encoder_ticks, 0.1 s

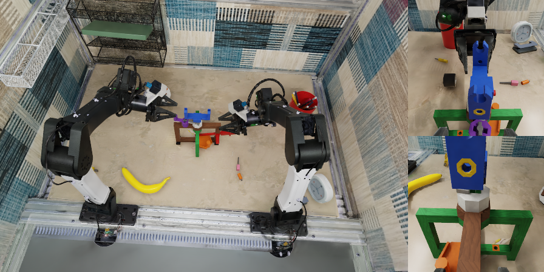R joints 9 109 68 -32 -75 -74, 334 -85 139, -9 97 -24, 100 9 0, 38. L joints -8 94 67 -31 72 56, 327 95 221, 2 -97 -26, -100 -3 3, 41. Camera -184 -28 946, 49 1 -87, 6 -100 2
2151,3292,2819,1688,1191,1207,38,1951,3118,2811,1701,2872,2685,41

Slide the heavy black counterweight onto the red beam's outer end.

2151,3292,2819,1688,1191,1207,41,1951,3118,2811,1703,2872,2685,42
